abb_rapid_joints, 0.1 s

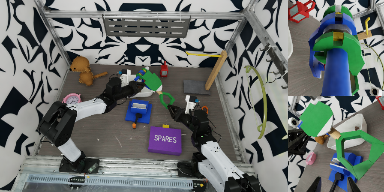R joints 13 46 14 19 -26 42, 272 -166 187, 75 62 -21, 31 -62 -72, 35. L joints -32 96 54 29 21 -58, 384 -11 223, 57 -79 -21, -26 -42 87, 12. Camera -169 -36 925, 56 2 -82, 4 -100 0
T_ROB_R: MoveAbsJ [12.9,46.0,13.5,19.4,-26.1,42.1], vmax, fine, tool0;
T_ROB_R: g_MoveTo 34.9;
T_ROB_L: MoveAbsJ [-32.0,95.9,53.9,28.8,21.4,-58.3], vmax, fine, tool0;
T_ROB_L: g_MoveTo 11.9;

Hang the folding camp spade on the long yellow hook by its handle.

T_ROB_R: MoveAbsJ [21.7,46.5,12.9,33.0,-0.9,61.4], vmax, fine, tool0;
T_ROB_R: g_MoveTo 40.3;
T_ROB_L: MoveAbsJ [-33.0,99.1,57.8,35.5,14.6,-72.3], vmax, fine, tool0;
T_ROB_L: g_MoveTo 0.0;
